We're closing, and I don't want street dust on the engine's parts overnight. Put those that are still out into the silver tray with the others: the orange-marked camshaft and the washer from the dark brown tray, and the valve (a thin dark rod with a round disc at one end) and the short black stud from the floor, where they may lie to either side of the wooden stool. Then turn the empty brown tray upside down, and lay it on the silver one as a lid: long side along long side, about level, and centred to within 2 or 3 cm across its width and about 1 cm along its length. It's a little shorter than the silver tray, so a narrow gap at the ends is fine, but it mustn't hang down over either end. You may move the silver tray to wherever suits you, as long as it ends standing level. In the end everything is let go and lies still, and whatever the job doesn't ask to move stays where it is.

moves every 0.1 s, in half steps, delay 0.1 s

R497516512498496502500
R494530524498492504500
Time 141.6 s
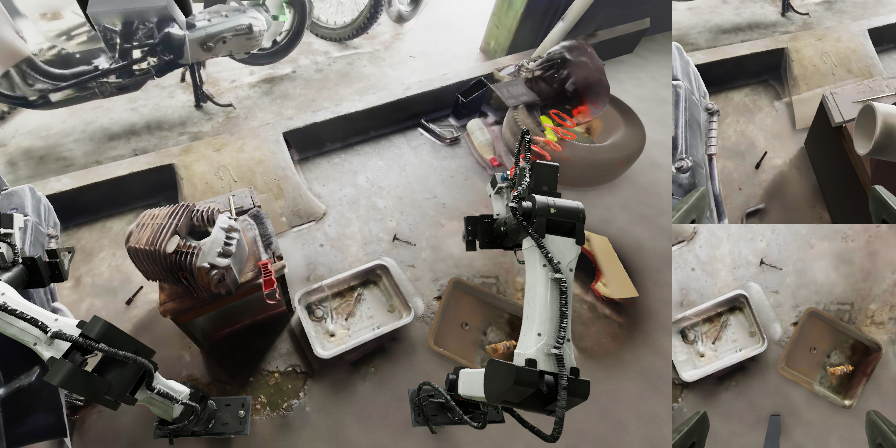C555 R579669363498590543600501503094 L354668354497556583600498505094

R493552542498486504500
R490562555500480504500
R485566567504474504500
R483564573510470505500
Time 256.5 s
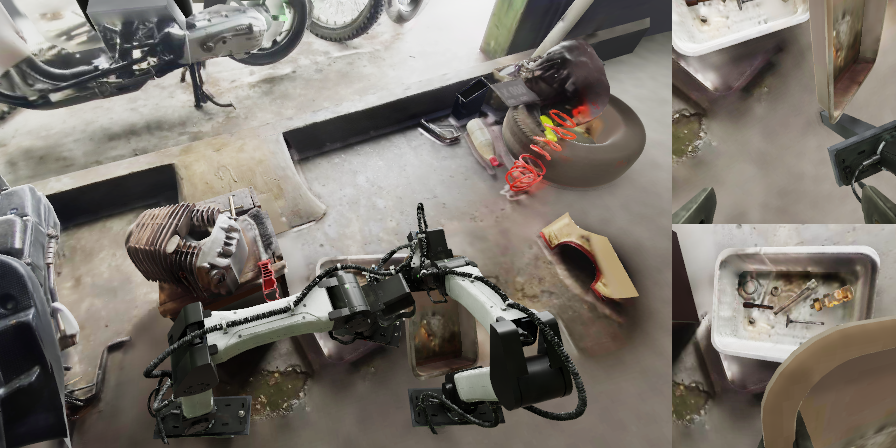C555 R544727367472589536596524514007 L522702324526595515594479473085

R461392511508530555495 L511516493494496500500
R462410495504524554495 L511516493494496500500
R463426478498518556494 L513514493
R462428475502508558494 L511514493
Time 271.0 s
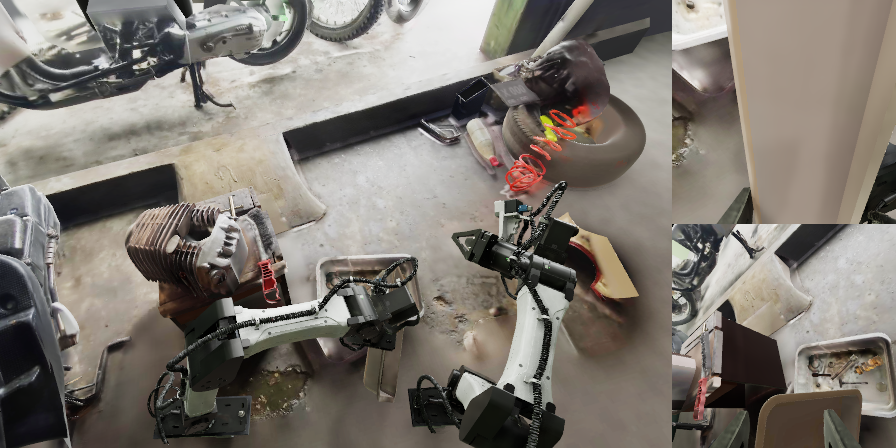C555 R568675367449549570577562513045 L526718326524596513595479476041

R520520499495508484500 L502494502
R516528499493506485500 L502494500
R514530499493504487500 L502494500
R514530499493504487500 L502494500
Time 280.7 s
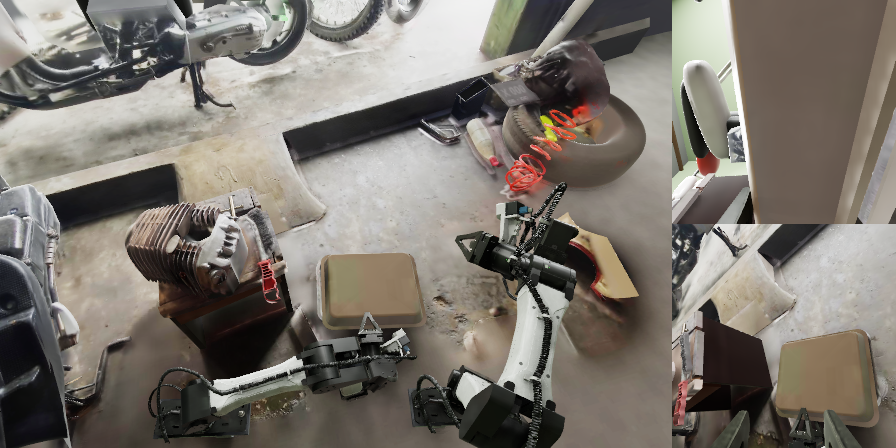C555 R571678367455555570581558508045 L524774360493506600497600494041

L496500502500498498490
L492502499
L492502499
L494502500
L492502499
L492502499
L494502500
L494502498
L494502498
L492504499
L492502499
L492502499
L494502498
L494504498
L492502499
L492502499
L492504499
L494502500
L492502499
L492502499
L494504498
L494504498
L494502498
L492502499
L492502499
L492502499
L492502499
L492502499
L494502500
L494502498
L494502498
L494502498
L492502499
L492502499
L492502499
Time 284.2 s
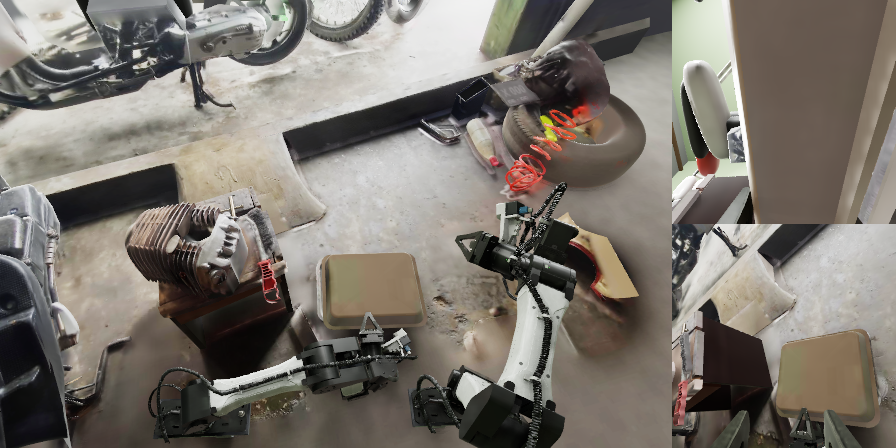C555 R571678367455555570581558508045 L524774360493506600497600494041

L492504499
L494504500
L494502500
L494502498
L494502500
L494502500
L494502500
L494502498
L494502500
L496494498502494500490
L496486498502490500490
L498484496502490500490
L500484494502490500490
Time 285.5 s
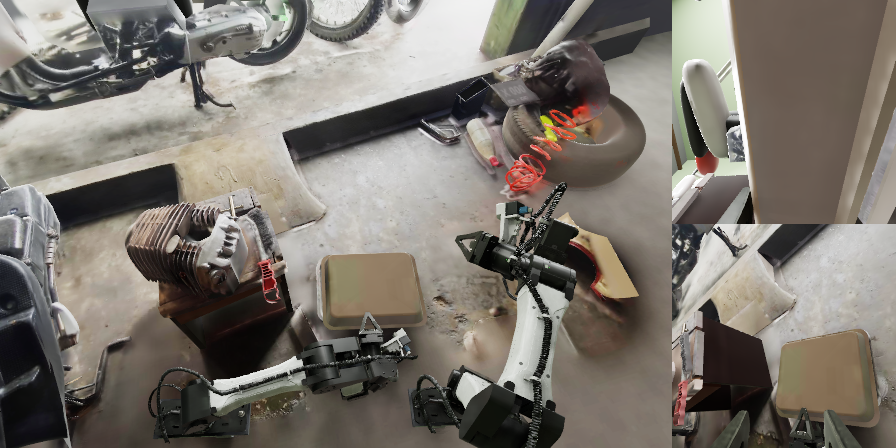C555 R571678367455555570581558508045 L524774360493506600497600494041

L502488496502494498490
L502492498500498496490
L502494500
L502494500
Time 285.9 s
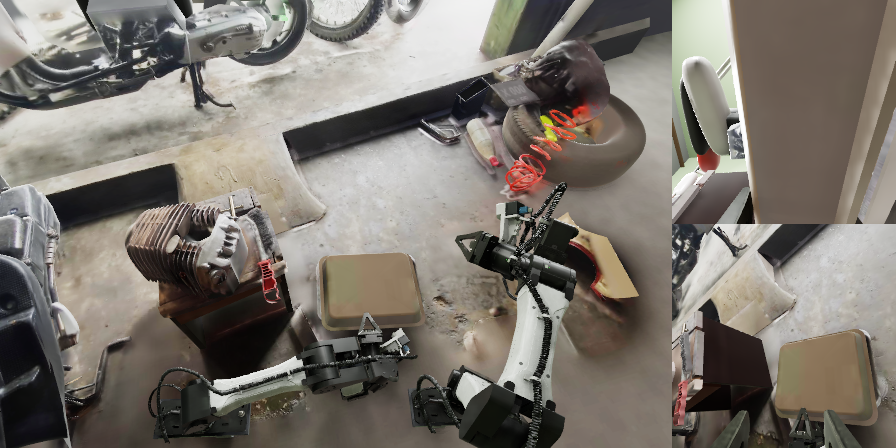C555 R571678367455555570581558508045 L523775360491506599497600494041

L502494500
L502494500
L504492500
L502492500
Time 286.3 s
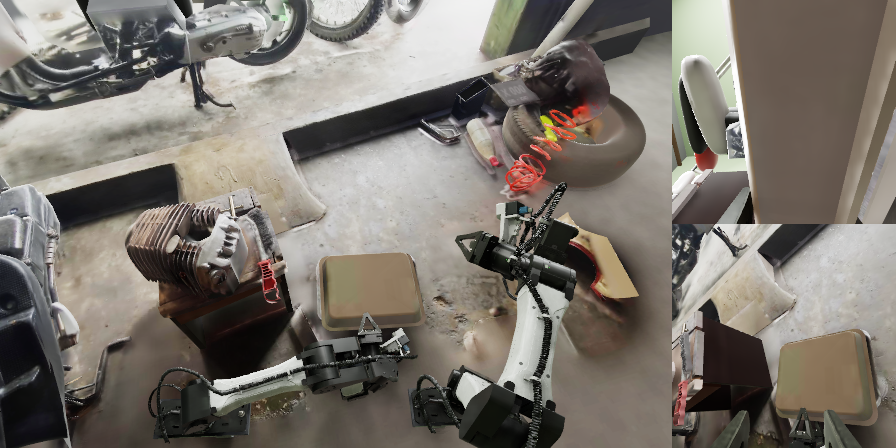C555 R571678367455555570581558508045 L523775360491506599498600494041

L504492500
L504492500
L504492500
L504492500
L502492500
L504492500
L504492500
L504492500
L504490500
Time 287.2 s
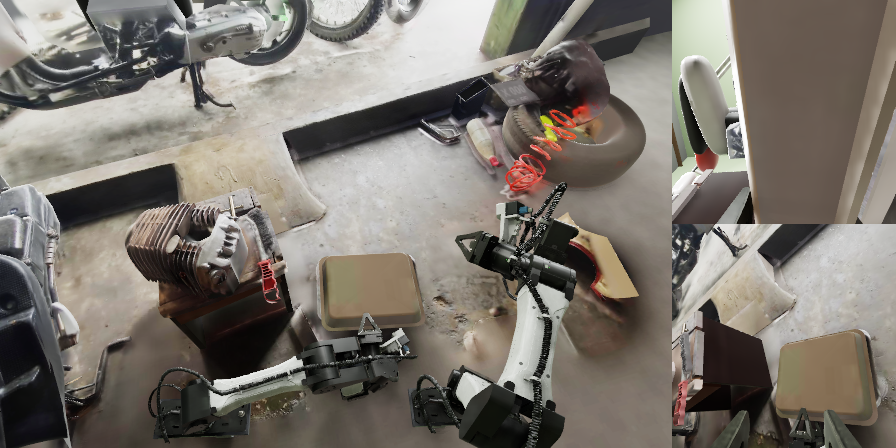C555 R571678367455555570581558508045 L523775360491506599497600494041

L504490500
L504490500
L504490500
L504490500
L504490500
L504490500
L504490500
L502492500
L502494500
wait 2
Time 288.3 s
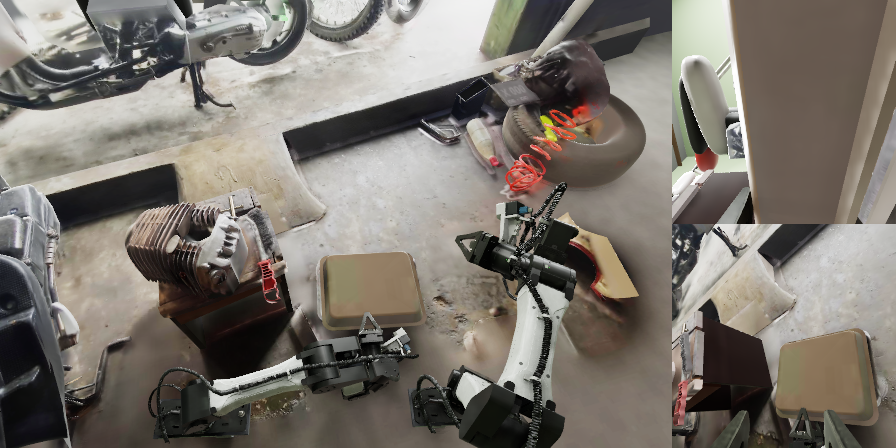C555 R571678367455555570581558508045 L524774360491506599498600494041

hold
L498502500
L498502500500500502490
L496510498500502506505
L496516498497502510500
L494524498495504516514
L492530495495506520512
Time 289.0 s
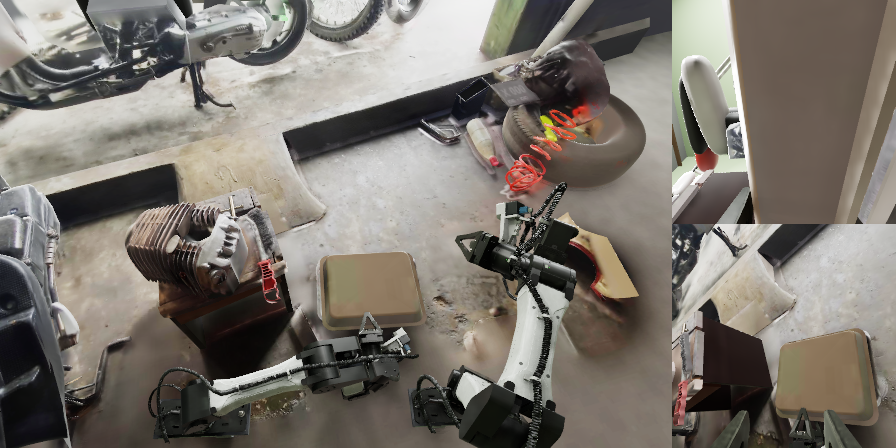C555 R571678367455555570581558508045 L524774360491506599498600494044

L492532495493506522525
L492536495492506524517
L488542495492508526525
L486546493492508526517
